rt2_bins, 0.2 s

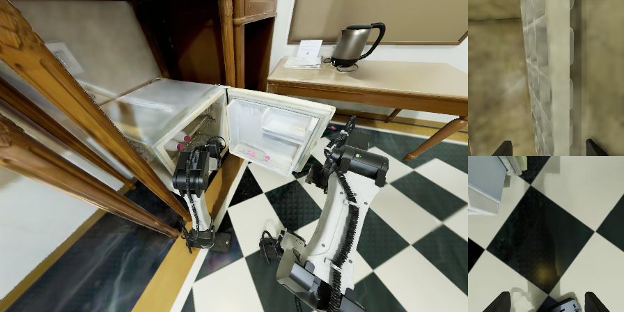R 187 -261 280, 37 -18 -91, -44 -90 0, 56. L 463 309 122, 62 72 -31, -20 -24 -95, 56. Camera -91 -4 722, 65 12 -75, 12 -99 -6

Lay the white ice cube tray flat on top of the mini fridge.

0 128 128 128 128 128 128 106 131 132 127 128 128 135 104
